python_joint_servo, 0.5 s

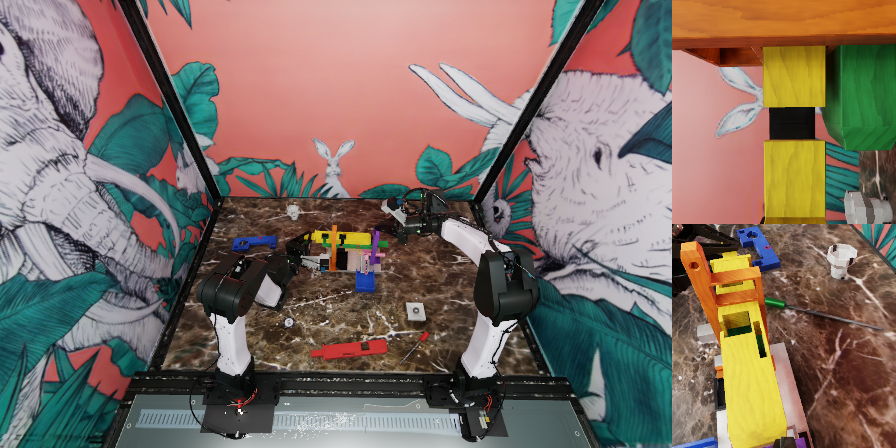R joints 10 110 84 -25 -55 -45, 432 -92 183, 23 87 -44, 96 -26 -2, 0. L joints -17 111 31 80 6 91, 430 144 136, 91 -41 0, 0 1 -100, 16. Camera -129 56 874, 64 -1 -77, 1 -100 1
right.servo_j([0.174, 1.919, 1.460, -0.436, -0.963, -0.781])
right.gripper.move(0.000)
left.servo_j([-0.305, 1.929, 0.543, 1.390, 0.110, 1.597])
left.gripper.move(0.016)

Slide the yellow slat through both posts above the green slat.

right.servo_j([0.177, 1.945, 1.431, -0.455, -0.908, -0.772])
left.servo_j([-0.335, 1.949, 0.568, 1.382, 0.101, 1.579])
left.gripper.move(0.014)
